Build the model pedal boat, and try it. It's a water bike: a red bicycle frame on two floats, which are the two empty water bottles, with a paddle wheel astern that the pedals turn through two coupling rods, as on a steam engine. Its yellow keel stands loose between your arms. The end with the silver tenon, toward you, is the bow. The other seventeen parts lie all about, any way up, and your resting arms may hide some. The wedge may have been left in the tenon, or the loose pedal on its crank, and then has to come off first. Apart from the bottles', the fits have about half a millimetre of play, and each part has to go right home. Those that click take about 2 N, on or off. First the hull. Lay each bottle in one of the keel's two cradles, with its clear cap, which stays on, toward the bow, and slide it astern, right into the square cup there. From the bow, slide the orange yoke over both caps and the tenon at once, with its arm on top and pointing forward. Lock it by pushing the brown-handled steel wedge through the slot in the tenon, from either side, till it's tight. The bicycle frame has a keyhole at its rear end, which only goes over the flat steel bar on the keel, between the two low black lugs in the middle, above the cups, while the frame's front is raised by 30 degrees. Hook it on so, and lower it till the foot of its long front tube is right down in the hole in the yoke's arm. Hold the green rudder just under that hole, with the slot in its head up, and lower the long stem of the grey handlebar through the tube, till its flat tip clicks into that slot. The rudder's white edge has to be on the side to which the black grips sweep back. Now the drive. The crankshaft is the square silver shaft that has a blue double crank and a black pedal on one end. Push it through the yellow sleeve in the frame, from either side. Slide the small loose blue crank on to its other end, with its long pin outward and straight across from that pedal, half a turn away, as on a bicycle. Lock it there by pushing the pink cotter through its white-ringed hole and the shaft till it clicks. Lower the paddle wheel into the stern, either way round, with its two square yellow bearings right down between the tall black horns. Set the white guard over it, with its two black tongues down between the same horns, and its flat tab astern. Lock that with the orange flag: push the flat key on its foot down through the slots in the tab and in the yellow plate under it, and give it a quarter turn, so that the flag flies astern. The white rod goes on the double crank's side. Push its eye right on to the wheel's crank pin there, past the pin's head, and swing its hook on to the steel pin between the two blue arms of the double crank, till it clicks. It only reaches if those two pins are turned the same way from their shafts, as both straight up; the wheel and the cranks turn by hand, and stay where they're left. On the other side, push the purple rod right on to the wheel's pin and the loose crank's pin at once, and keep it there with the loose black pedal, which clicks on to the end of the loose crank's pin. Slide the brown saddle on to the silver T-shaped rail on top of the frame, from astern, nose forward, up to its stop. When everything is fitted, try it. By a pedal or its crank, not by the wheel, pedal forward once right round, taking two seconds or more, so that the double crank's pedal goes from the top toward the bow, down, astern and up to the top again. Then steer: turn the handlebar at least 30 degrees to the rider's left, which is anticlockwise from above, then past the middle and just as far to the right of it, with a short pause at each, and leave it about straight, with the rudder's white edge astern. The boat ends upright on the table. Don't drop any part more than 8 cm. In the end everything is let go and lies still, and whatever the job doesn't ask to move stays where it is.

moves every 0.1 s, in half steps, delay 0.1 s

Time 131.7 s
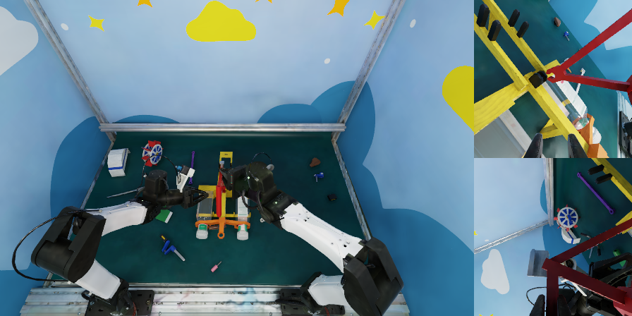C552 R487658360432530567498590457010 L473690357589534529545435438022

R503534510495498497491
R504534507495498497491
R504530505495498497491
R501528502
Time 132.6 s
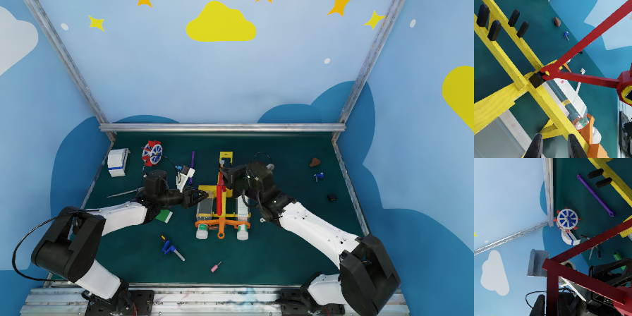C552 R488659362432530567498590457010 L473690357589534529545435438022

R501518497
R501518497494500496491
R502518499494500496491
R502518499494500496491
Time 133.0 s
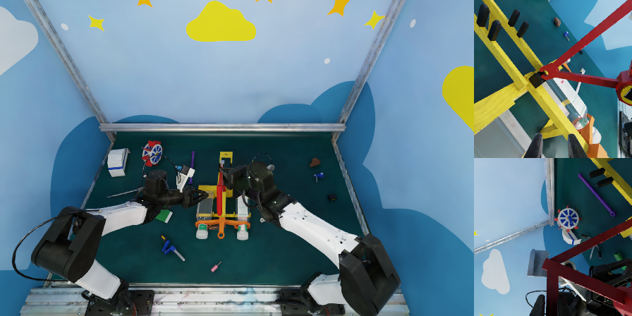C552 R487659362432529567498591458010 L473690357589534529545435438022

R502518499494500496491
R502518499494502496491
R502518499494502496491
R501516497495500497491
R501516497495500497491
R501516497495500497491
R501516497495500497491
R501516497495500497491
R501516497495500497491
R501516497495500497491
R501514497
R501508496
R502502493
R499494492497500499491
R499484490500500500491
R499486492
R501486491
R501486491
R501486491
R501486491
R502486493
R502486493
R500484494
R499486498
R501464508513502506491
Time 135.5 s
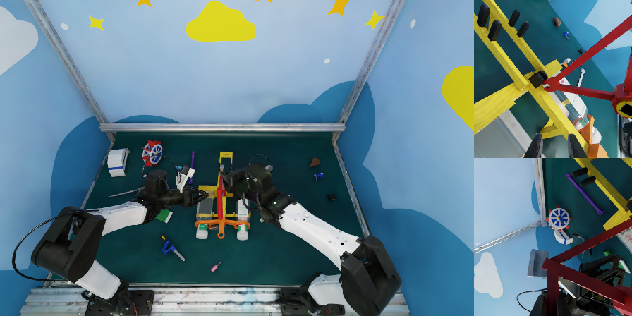C552 R488663359432536564502588452010 L473690357589534529545435438022

R499450515518502511491
R498450513518502511491
R498450513516502511491
R495450512516500511491
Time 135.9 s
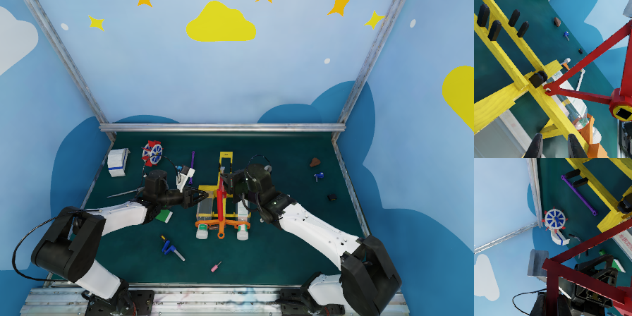C552 R488664359433538564503587451010 L473690357589534529545435438022

R495452510516500511491
R494454508516498510491
R494458508514498510491
R494460508513498508491
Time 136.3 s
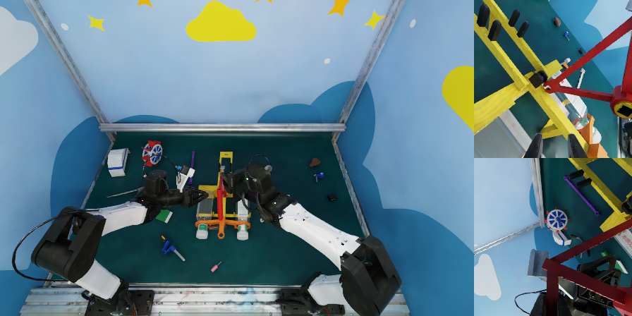C552 R488663359433536564502588453010 L473690357589534529545435438022

R496462508513500508491
R497474505508500506491
R496490499
R499512496
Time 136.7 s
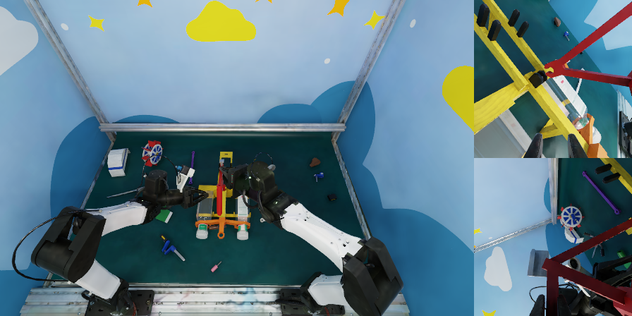C552 R487656361431527567497592460010 L473690357589534529545435438022

R498524494492500494491
R500524494492500494491
R501524496492500494491
R501522497492500496491
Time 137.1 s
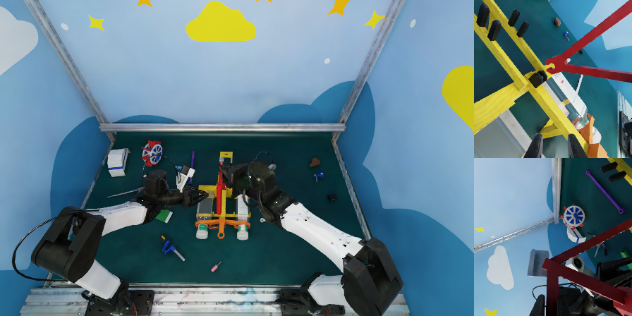C552 R487655361431526567496592461010 L473690357589534529545435438022

R501518497494500496491
R502514499
R500510500
R500508500
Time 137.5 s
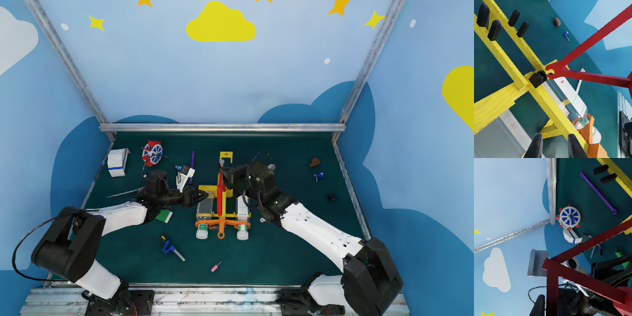C552 R488657361431529567498591458010 L473690357589534529545435438022

R498506501
R500504500
R500504500
R500504500
R500504500
R500504500
R500504500
R500504500
R500504500
hold
R501506497497502499491
R503508497495502497491
R503508495493502498491
R499506492493502498491
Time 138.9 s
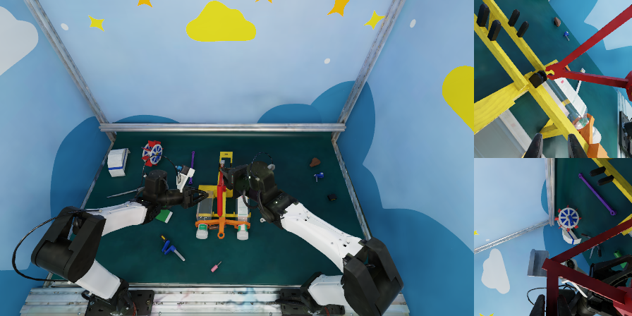C552 R488658361432530567499591458010 L473690357589534529545435438022

R499504496
R499502498
hold
hold
